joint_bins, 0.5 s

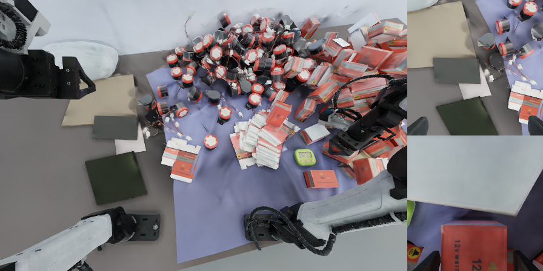R joints -41 110 79 -59 8 -74, 247 -477 53, -10 -10 -99, 55 -84 3, 69. L joints 13 76 98 -83 6 11, 278 274 317, 50 0 -87, 0 -100 0, 94. Camera 58 -3 561, 41 0 -91, 0 -100 0

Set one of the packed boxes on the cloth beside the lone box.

128 127 126 129 128 128 128 128 128 128 128 128 128 255
